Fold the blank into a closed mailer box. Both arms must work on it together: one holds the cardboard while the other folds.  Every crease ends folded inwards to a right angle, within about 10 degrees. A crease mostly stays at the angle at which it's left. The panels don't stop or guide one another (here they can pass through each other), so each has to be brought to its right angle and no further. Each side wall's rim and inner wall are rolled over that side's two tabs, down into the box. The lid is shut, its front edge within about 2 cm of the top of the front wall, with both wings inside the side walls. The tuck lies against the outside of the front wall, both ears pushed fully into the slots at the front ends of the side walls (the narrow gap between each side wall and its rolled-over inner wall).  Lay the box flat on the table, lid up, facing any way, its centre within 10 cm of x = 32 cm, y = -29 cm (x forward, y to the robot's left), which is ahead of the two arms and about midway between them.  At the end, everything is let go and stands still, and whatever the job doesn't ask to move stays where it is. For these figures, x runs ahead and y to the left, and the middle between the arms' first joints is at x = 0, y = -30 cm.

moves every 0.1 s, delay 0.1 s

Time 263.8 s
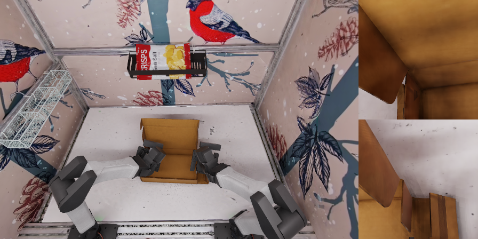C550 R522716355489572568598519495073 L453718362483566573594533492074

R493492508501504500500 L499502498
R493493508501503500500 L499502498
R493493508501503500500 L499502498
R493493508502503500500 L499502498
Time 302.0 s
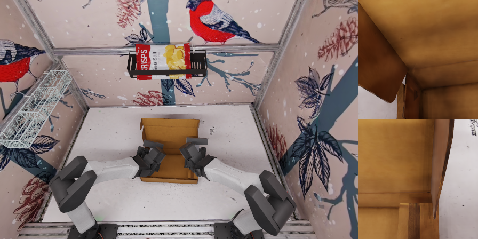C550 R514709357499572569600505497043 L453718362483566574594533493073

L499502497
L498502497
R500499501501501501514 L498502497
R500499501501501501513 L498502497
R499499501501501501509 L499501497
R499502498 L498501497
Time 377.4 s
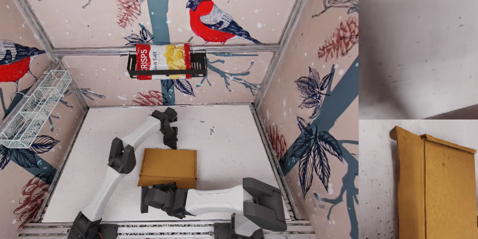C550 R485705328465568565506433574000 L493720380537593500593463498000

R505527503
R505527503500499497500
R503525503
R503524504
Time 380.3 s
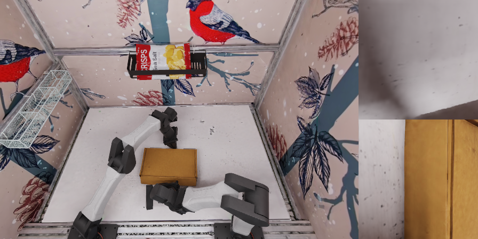C550 R488718334468570563502434575000 L493720380537593500593463498000

R499504499
R498502501
R498500503
R498499504
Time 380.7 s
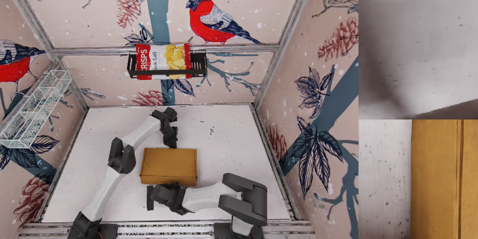C550 R489720333468571563501434575000 L493720380537593500593463498000

R498498505
R498497506
R498496507
R498495507
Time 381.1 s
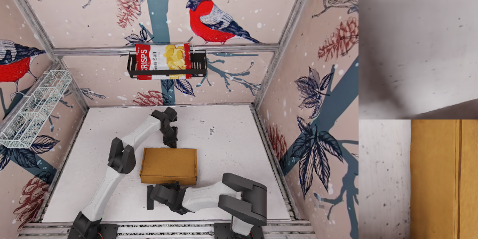C550 R488720334468570563502433575000 L493720381536593501593464498000

R498495506
R498495505
R498495504
R497495503
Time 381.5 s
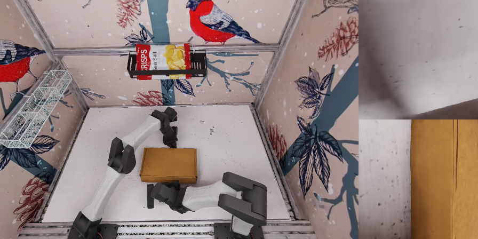C550 R489720335468570564502433574000 L493720381536593501593464498000

R497495502
R496495502
R496495502
R496495501
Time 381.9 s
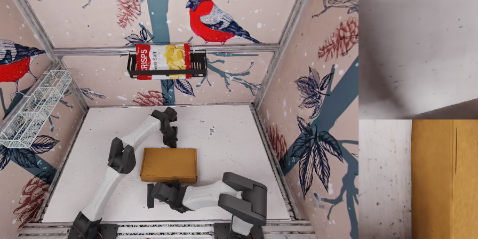C550 R489720336469570564502433575000 L493720381536593501593464498000

R496495501
R496496500
R496496500
R497497500
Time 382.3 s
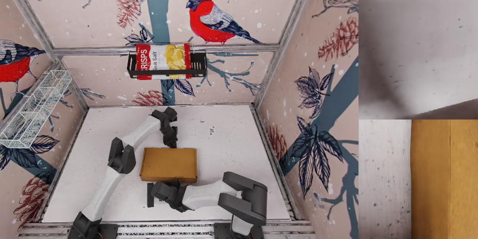C550 R489719336469571563502434575000 L493720381536593501593464498000

R498498499
hold
hold
R500499500
hold
R500499501
R500499501
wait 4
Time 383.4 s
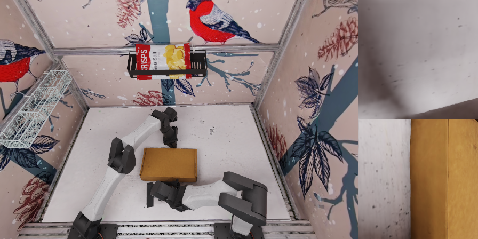C550 R488719336468570563502434575000 L493720381537593501593463498000

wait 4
R500496492 L491497505
R499493482 L483494509
R499488477 L471488512
R500485475 L460484515
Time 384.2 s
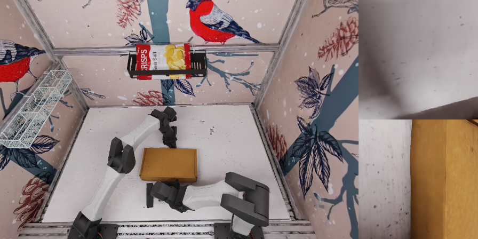C550 R488718335467570563502434575000 L492719380537593500593463498000

R504489484501504499500 L468487513
R506488490501505499540 L467484509
R507487491501505498540 L466484504
R506487491501504498540 L468487501
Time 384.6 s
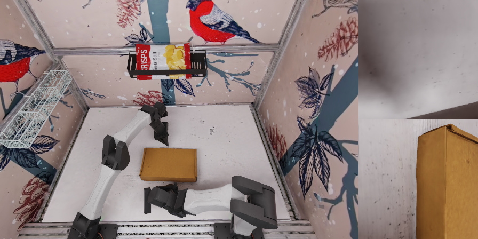C550 R486713329465570562501434575018 L480715385537593500593463501000

R504483491501504499540 L465488501502503500500
R504483493501504499528 L459489504
R505484494501504498517 L458490503
R505485494501504498500 L457490505503502500540
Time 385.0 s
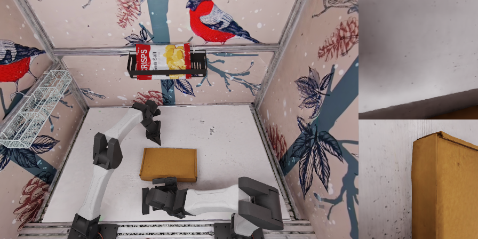C550 R485707327465570562501434575074 L469711384537593499593463501000

R505485494501503498500 L457489502503502500540
R505486495501503498500 L460491499502503500540
R505487496501503498500 L459491497502503501540
R505489496501504498500 L458492496502503501528
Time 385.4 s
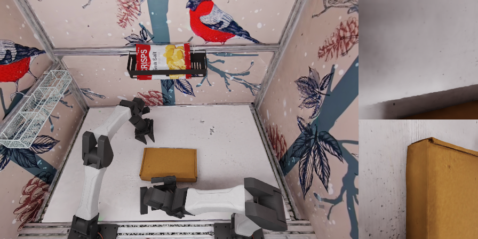C550 R485702326465570562501434575074 L456707385538593500593462501052

R505492496501503498500 L462494494501503501516
R505495496502503498500 L461493493
R505498497502503498500 L460493491501503500500
R504499498502503499500 L468495491501503500500
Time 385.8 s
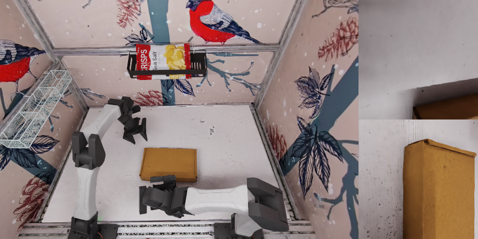C550 R485700326466571562501434575074 L444704384538593501593462501074

R503499499501503499500 L470495490
R503499498501503500500 L474496491501503501500
R503498499501503500500 L477498490501503501500
R502499499501503500500 L478498491
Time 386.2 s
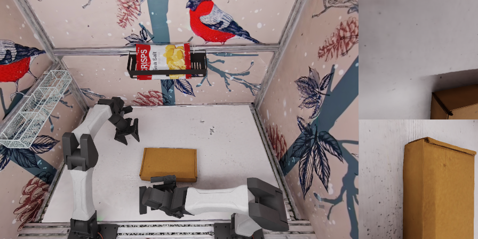C550 R485700325467571563501434575074 L435701381538593501593462501074

L481499491
L484499493
L487500494
R501502499 L489501495
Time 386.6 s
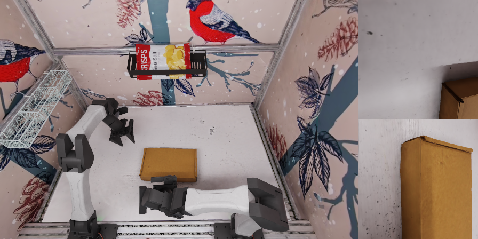C550 R486699325468570564503433574074 L430700378538593501593462500074

R500502499 L490501495
R500502499 L489501494
R500502500 L489500494
R500502500 L490500495
